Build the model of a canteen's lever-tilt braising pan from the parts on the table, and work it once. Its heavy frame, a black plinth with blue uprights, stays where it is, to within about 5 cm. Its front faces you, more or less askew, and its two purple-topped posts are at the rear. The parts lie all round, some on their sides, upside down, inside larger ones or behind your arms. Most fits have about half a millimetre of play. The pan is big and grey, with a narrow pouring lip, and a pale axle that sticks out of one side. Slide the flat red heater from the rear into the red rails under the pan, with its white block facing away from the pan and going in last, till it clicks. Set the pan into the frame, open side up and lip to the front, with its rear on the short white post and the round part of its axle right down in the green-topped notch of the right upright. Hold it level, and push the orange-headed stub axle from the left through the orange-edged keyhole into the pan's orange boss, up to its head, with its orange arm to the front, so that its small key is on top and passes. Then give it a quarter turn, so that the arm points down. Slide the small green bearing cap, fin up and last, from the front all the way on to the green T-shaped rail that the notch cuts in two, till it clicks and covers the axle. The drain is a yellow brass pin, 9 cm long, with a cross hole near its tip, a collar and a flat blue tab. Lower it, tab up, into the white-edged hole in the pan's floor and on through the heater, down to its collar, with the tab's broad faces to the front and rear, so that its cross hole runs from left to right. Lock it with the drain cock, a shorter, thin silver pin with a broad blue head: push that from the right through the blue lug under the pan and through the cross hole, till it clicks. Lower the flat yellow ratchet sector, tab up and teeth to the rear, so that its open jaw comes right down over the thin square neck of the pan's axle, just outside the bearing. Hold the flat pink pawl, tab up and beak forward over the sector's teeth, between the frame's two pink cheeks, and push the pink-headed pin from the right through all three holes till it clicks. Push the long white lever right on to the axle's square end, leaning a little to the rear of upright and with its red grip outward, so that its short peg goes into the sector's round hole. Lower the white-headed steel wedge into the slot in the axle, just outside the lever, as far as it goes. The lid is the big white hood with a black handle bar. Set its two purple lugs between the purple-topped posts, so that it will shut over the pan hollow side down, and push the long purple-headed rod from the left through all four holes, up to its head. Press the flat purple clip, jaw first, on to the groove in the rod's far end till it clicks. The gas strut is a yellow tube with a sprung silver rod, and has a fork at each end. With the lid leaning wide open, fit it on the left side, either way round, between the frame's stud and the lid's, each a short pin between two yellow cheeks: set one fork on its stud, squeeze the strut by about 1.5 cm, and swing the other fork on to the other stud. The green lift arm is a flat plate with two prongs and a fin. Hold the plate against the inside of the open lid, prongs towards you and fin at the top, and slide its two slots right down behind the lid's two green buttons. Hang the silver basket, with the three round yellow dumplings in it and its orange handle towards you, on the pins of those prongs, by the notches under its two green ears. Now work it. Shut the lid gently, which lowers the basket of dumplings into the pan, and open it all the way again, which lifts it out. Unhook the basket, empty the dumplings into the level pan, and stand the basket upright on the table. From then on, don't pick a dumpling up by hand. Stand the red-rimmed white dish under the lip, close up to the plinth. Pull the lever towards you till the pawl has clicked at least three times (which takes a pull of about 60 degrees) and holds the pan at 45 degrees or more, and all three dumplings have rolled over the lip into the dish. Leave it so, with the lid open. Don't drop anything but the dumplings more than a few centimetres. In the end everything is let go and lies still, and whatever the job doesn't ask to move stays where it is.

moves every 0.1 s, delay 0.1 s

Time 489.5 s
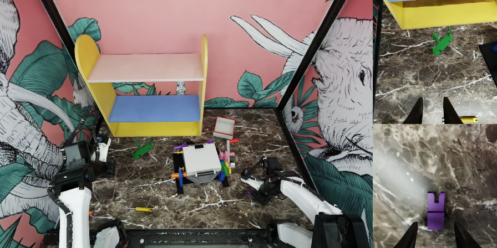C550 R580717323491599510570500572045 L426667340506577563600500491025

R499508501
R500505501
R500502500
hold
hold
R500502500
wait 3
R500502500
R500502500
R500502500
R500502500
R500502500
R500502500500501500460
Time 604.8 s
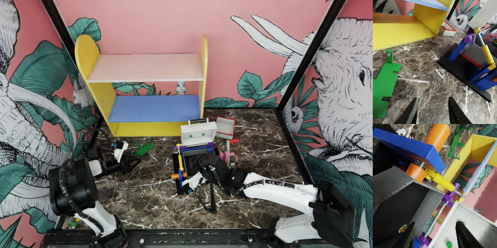C550 R509682347452559565444422529049 L442699363580531552560463430038

L476504499518501508500
L477507502517501508500
L476509506517500508500
L476510507515499507500
L477512508514499506500
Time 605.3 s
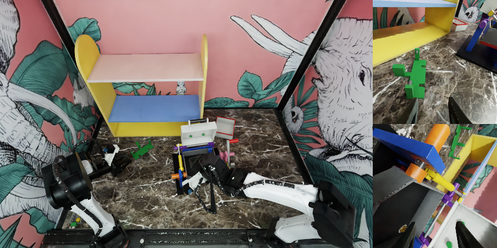C550 R509682347452559565444422529049 L429703365573530561566487426038

L482510509513500506500
L484509509512500505500
L487508506510499504500
L491505504508500502500
L499502504505500500500
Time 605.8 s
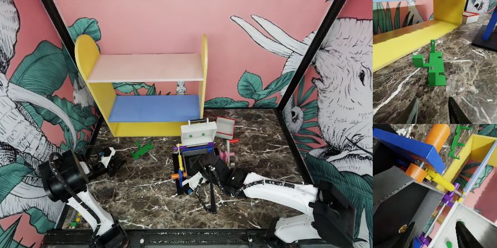C550 R509682347452559565444422529049 L420709369568529567569502428038

L506501503503501498500
L510500502501501497500
L513503500499501495500
L517506498497502494500
L517507498496502494500
